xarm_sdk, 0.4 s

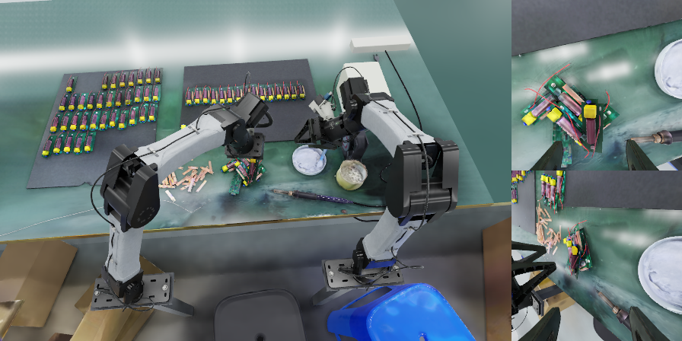R 347 -190 148, 16 67 -73, 14 -75 -65, 61. L 344 -32 115, 26 -22 -94, -23 -96 16, 56. Camera -134 -18 870, 48 -3 -87, -8 -100 -1
right.set_servo_cartesian([347.3, -189.8, 148.0, -138.2, -12.5, 0.0])
right.set_gripper_position(564)
left.set_servo_cartesian([344.4, -31.8, 115.5, 170.2, -17.2, -10.6])
left.set_gripper_position(517)

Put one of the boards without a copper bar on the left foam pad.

right.set_servo_cartesian([347.5, -189.8, 148.3, -138.2, -12.5, 0.0])
right.set_gripper_position(552)
left.set_servo_cartesian([345.8, -33.0, 82.8, 170.6, -15.9, -11.2])
left.set_gripper_position(510)
